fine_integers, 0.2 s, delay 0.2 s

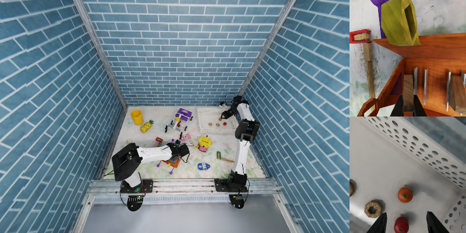R 546 -395 77, 34 20 -92, 54 -84 1, 55. L 190 110 56, 43 19 -88, -42 -83 -38, 13. Camera -138 74 864, 65 -1 -76, -1 -100 1
54629,-39481,7672,-28672,-8377,-5876,5464,19022,10958,5627,-26877,7291,-5445,1294

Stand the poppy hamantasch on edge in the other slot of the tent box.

54456,-39386,7194,-28652,-8347,-5659,5578,18934,10691,5448,-26937,7286,-5413,632
